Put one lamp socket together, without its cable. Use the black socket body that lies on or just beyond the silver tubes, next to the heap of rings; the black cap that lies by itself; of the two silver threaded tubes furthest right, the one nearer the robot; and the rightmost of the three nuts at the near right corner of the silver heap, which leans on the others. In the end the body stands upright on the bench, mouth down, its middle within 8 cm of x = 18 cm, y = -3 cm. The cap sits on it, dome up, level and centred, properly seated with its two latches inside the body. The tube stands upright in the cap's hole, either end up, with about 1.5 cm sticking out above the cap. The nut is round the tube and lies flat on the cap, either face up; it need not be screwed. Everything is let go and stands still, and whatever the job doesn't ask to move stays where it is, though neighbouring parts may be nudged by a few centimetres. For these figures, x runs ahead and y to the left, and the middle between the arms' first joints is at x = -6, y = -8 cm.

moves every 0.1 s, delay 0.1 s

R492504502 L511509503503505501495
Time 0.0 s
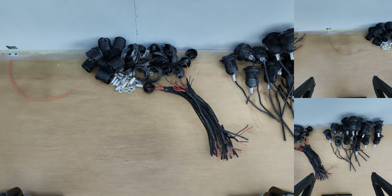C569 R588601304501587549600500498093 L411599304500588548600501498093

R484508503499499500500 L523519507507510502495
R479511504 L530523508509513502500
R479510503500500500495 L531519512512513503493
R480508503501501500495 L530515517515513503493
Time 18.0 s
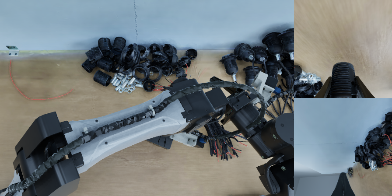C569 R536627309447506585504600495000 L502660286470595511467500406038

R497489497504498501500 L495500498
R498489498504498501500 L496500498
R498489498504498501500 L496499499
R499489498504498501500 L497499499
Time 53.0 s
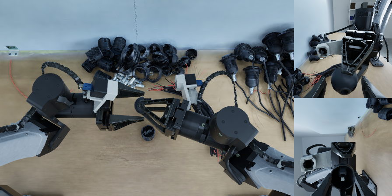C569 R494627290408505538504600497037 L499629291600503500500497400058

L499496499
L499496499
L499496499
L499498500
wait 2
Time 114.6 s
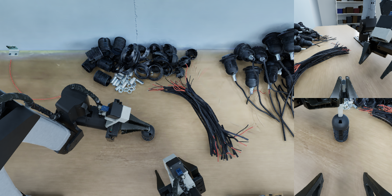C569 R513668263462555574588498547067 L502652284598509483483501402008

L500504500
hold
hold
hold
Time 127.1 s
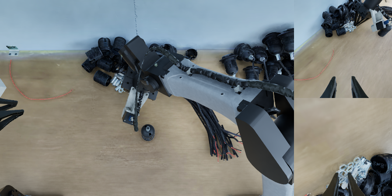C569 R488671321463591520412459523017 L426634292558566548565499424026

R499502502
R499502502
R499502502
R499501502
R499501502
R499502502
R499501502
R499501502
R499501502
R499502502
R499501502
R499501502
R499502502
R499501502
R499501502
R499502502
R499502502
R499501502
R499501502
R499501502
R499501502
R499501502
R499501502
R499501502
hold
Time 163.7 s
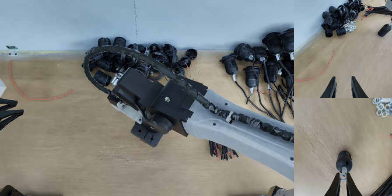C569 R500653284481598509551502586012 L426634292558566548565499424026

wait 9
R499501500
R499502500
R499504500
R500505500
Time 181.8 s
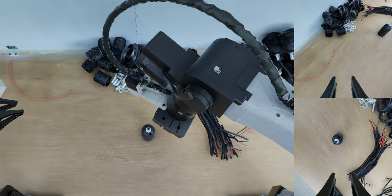C569 R512631284484598507551503586027 L426634292558566548565499424026

done
